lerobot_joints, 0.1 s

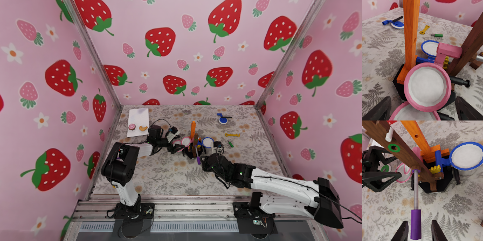R joints 63 64 41 -20 25 56, 213 -58 158, 68 39 -62, 9 -89 -45, 30. L joints -16 102 46 19 52 22, 353 69 99, 26 -89 -37, -94 -33 13, 82. Camera -118 62 886, 63 0 -78, -1 -100 -1
{"right_j1.pos": 62.7, "right_j2.pos": 64.1, "right_j3.pos": 41.1, "right_j4.pos": -20.2, "right_j5.pos": 24.7, "right_j6.pos": 56.5, "right_grip.pos": 31, "left_j1.pos": -15.6, "left_j2.pos": 102.2, "left_j3.pos": 46.4, "left_j4.pos": 18.9, "left_j5.pos": 51.9, "left_j6.pos": 22.5, "left_grip.pos": 86}

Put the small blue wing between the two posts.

{"right_j1.pos": 53.4, "right_j2.pos": 63.6, "right_j3.pos": 44.1, "right_j4.pos": -24.3, "right_j5.pos": 18.2, "right_j6.pos": 40.1, "right_grip.pos": 31, "left_j1.pos": -13.6, "left_j2.pos": 95.1, "left_j3.pos": 45.7, "left_j4.pos": 9.1, "left_j5.pos": 50.7, "left_j6.pos": 25.3, "left_grip.pos": 86}
